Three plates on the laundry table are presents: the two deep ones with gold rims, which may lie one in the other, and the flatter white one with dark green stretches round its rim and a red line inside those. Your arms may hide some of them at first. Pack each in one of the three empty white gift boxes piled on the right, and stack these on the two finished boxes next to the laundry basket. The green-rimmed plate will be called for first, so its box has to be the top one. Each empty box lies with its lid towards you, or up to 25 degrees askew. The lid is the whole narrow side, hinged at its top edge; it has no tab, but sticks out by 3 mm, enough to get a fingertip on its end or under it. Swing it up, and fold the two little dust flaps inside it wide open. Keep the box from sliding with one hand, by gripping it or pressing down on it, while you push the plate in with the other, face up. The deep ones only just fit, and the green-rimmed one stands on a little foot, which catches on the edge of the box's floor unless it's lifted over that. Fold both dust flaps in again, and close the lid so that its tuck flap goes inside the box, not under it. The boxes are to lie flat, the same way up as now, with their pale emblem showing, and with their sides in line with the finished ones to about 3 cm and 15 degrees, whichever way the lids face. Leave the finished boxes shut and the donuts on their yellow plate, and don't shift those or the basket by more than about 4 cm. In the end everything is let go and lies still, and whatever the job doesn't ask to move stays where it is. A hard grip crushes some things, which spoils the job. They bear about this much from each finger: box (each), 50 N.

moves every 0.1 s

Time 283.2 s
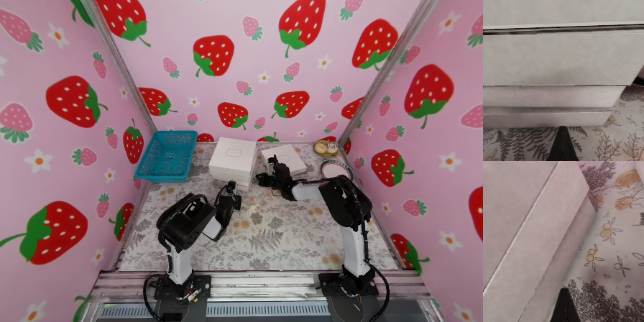C550 R521695384438549561576558530000 L494692363522530593597501476000

R488500504 L506516510497498500500
R485498503 L505507510
R483498501499500500500 L503505510
R485498504499498500500 L500511507496498501500
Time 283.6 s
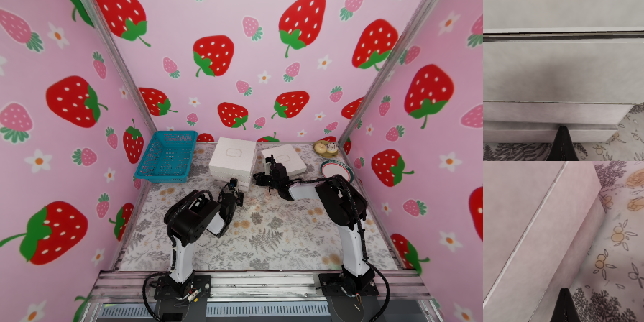C550 R517695385437548561575558531000 L496692367522527594597499477000

R488500507498497500500 L497515505495496502500
R491503509497496499500 L495515505495495502500
R490503508497495499500 L493515506494494503500
R490501508498494499500 L492515507494494503500
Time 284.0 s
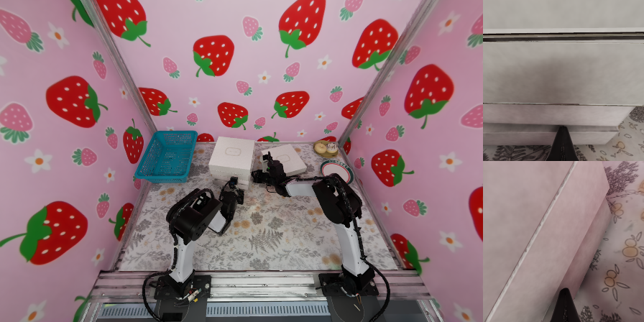C550 R515695389436549560575559532000 L496692370519527594598499480000

R490502507498493499500 L492515507494494503500
R489502507498492499500 L492515507494494503500
R489502507498492499500 L492515507494493503500
R489502506498492499500 L492515506494493503500
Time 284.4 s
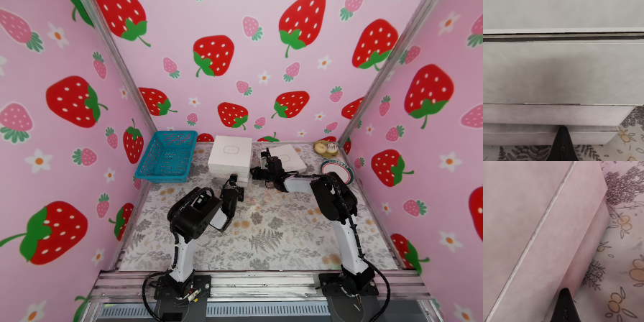C550 R513695393434549558573558534000 L495692373515527595599499484000

R489502506498492499500 L491515506494493502500
R488502505498491499500 L491515506494493502500
R488502505498491499500 L491515507494494502500
R488502505498491499500 L491515507494494503500
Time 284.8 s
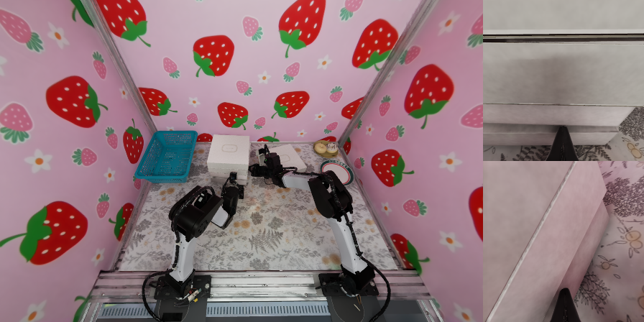C550 R511695398431549554572558539000 L494692377510527596599498490000

R489502504498492499500 L492515506494494503500
R490501501498493500500 L493515503494495503500
R491501500498494500500 L494515502494496502500
R491500500499494500500 L494514502494496502500
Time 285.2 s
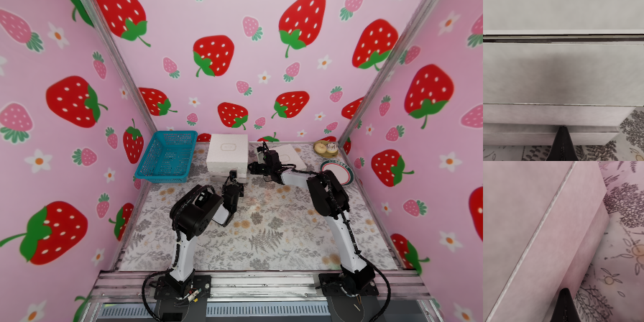C550 R509695401430549552570558541000 L493692379507527596600498493000

R491499501499494500500 L494514502495496502500
R491499502500495500500 L495513502495496502500
R492499500499495500500 L495514501495497502500
R493499498499496500500 L495514499495498502500
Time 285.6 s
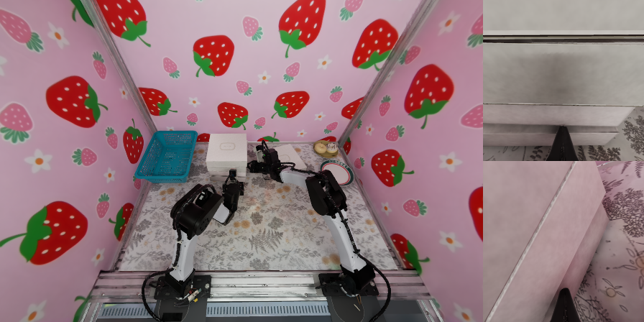C550 R508695403429548551569558542000 L493692380505527596600498495000

R494499496499496500500 L496514498494498503500
R494499495499496500500 L496514498494498503500
R495499495499496500500 L496514498494498503500
R495499495499497500500 L496513497495498503500
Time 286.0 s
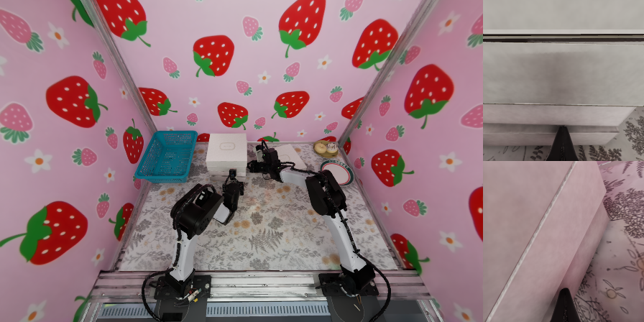C550 R508695403428549550569558543000 L493692380504527596600498496000

R496499495499497500500 L496513497495499502500
R497499496 L497511497496499502500
R497499497 L499507498
R498499497 L500503498
